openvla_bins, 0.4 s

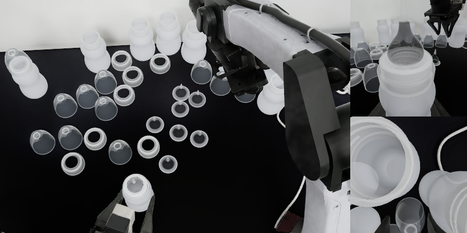R 149 -72 790, 39 28 88, 26 88 -40, 41. L -67 144 703, 31 -84 44, 95 29 -11, 48. Camera 745, 0 -40 -92

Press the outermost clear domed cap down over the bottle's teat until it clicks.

129 129 130 128 128 128 112 128 128 128 128 128 128 100
